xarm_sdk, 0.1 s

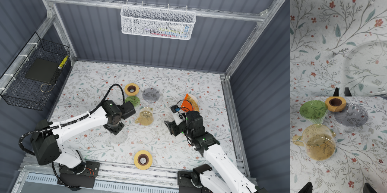R 254 -141 164, 61 53 -58, 65 -76 0, 62. L 193 158 134, 17 20 -96, -51 -82 -26, 7. Camera -124 -23 956, 54 3 -84, 10 -100 3
right.set_servo_cartesian([254.5, -141.4, 164.2, -180.0, -54.3, 40.8])
right.set_gripper_position(554)
left.set_servo_cartesian([193.1, 158.2, 133.6, -164.8, -2.0, -32.7])
left.set_gripper_position(62)

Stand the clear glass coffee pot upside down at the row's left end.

right.set_servo_cartesian([254.5, -141.5, 164.1, -180.0, -54.4, 40.8])
right.set_gripper_position(558)
left.set_servo_cartesian([198.2, 152.3, 186.4, -171.0, -4.5, -26.7])
left.set_gripper_position(0)
